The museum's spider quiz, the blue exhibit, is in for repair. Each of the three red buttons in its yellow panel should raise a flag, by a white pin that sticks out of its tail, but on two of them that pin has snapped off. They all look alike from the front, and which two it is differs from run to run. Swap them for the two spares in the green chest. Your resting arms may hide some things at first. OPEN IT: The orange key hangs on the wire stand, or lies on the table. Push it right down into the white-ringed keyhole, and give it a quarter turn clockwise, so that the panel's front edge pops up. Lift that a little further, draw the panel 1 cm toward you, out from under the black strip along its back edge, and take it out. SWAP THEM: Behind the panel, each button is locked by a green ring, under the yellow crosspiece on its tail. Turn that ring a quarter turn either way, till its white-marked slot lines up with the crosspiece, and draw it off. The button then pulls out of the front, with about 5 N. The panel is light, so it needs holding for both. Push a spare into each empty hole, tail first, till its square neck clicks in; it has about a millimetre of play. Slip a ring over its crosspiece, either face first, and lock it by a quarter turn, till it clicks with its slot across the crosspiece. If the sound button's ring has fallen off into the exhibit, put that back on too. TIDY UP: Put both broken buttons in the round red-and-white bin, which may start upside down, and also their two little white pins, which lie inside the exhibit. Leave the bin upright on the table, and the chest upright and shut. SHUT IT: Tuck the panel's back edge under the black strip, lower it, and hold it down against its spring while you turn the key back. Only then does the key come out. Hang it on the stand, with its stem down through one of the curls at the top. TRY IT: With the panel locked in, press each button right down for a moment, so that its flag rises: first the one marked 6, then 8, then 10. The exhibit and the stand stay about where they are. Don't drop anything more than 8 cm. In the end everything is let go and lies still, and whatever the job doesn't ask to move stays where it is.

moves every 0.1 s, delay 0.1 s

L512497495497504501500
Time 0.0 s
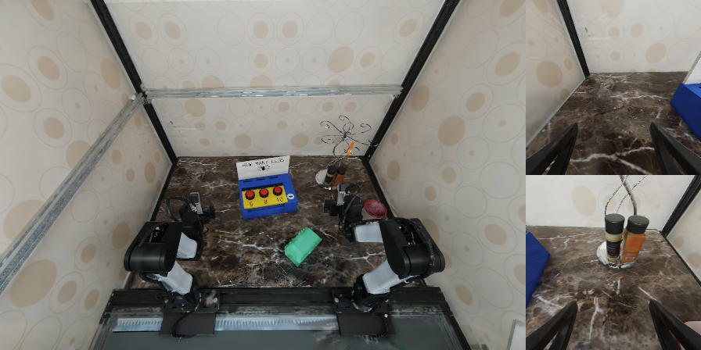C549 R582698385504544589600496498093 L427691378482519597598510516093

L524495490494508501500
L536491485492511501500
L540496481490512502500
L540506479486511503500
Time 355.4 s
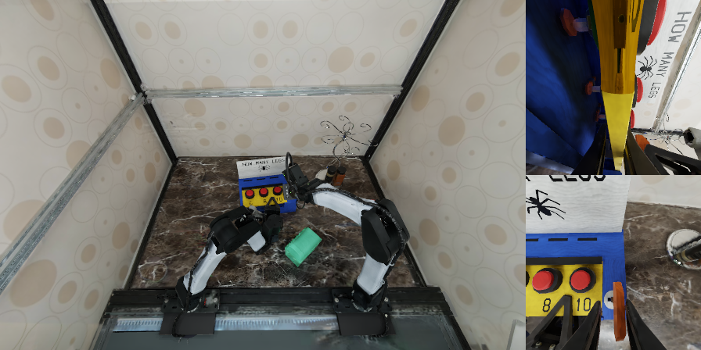C549 R530686389493578563599500512031 L509701386504508600503400508019

L498511504496504499500
L498511504496504499500
R500499500500500500469 L498511504496504499500
R500499500500500500469 L498511504496504499500
R500499500500500500488 L498511504496504499500
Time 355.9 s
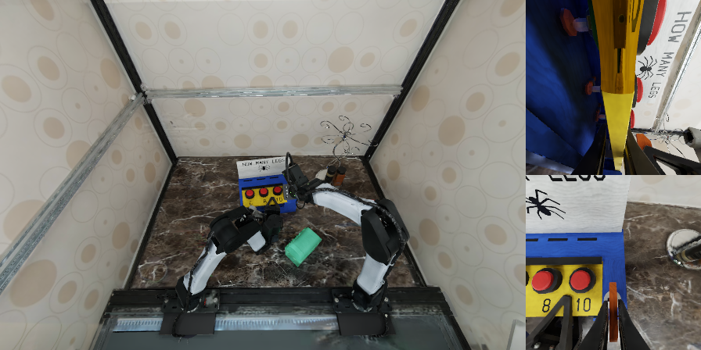C549 R530686389493578563599500512012 L509701386504508600503400508019

R500499499500500500492 L498511504496504499500
R500499499500500500492 L498511504496504499500
R500499500500500500492 L498511504496504499500
L498511504496504499500
L498511504496504499500
L498511503496504499500
L498511504496504499500
L498511504496504499500
L498511504496504499500
L498511503496504499500
L498511504496504499500
L498511504496504499500
L498511504496504499500
L498511504496504499500
L498511503496504499500
L498511503496504499500
R500499500500495500492 L498511504496504499500
R499499500500490500492 L498511504496504499500
R498499499500483500492 L498511503496504499500
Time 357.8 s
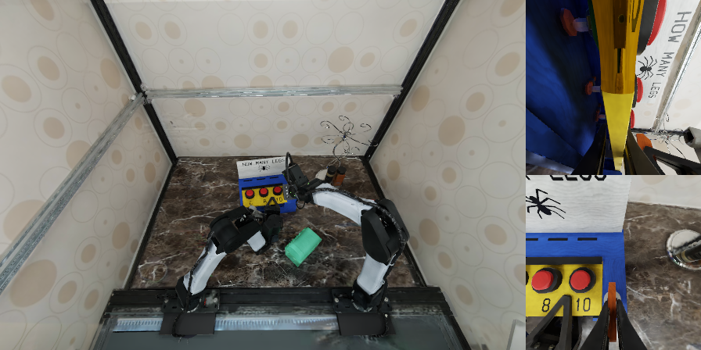C549 R530686389492578562599499513009 L509701387504508600503400508019

R498500499500478501492 L498511503496504499500
R498499498501474501492 L498511504496504499500
R498499498501472501492 L498511504496504499500
R498499498502471500492 L498511503496504499500
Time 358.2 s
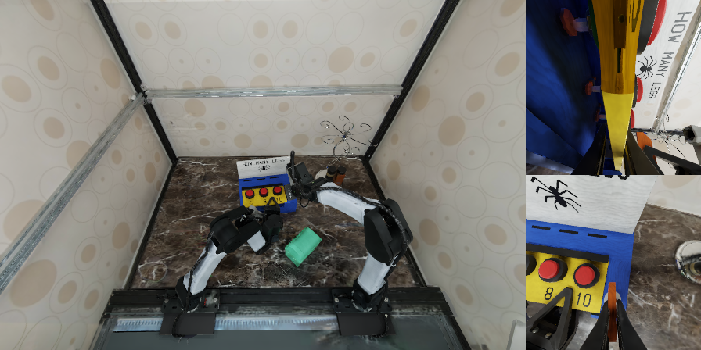C549 R529686389481579558595500532009 L509701387504508600503400508019

R498500497502470500492 L498511503496504499500
R498499497503470500492 L498511504496504499500
R498500497503470500492 L498511504496504499500
R498500497503470500492 L498511504496504499500
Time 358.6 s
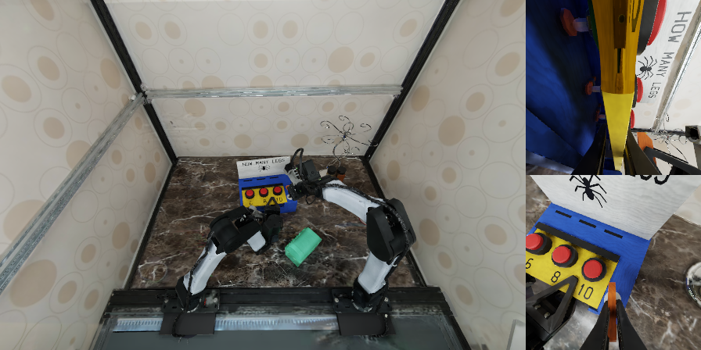C549 R529686389466579551583501556009 L509701387504508600503400508019

R498500497502470500492 L498511504496504499500
R498500497502470500492 L498511504496504499500
R498500497501470500492 L498511503496504499500
R499500497502470500492 L498511503496504499500
